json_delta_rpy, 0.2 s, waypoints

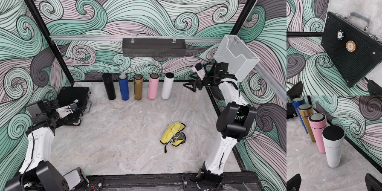R 510 -289 243, 51 74 -44, 82 -57 0, 98. L 332 451 198, 80 18 -58, -52 -30 -80, 98. Camera -94 21 828, 64 -3 -77, -2 -100 2

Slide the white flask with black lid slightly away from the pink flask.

{"done": true}
